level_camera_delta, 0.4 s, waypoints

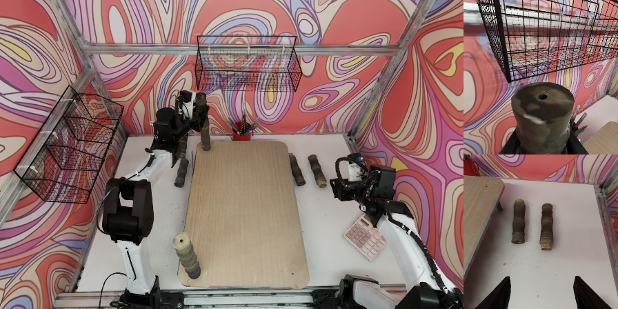R 383 703 455, -8 63 77, 99 0 11, 65. L -104 572 690, 52 -2 85, 85 -1 -52, 36. Camera 894, 0 78 63, 100 -1 0

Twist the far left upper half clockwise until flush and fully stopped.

R500500500500500500501 L499504501500516502497
